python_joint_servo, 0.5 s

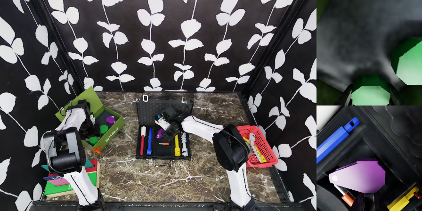R joints 39 122 90 -39 -3 -8, 372 -6 42, 22 25 -94, 72 -69 -1, 11. L joints 14 107 80 -62 0 1, 335 391 71, 1 0 -100, 23 -97 0, 50. Camera -114 51 893, 64 -1 -77, 0 -100 1
right.servo_j([0.681, 2.123, 1.566, -0.677, -0.057, -0.148])
right.gripper.move(0.011)
left.servo_j([0.241, 1.870, 1.394, -1.074, -0.003, 0.016])
left.gripper.move(0.050)

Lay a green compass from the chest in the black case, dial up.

right.servo_j([0.682, 2.153, 1.564, -0.675, -0.045, -0.144])
right.gripper.move(0.000)
left.gripper.move(0.007)
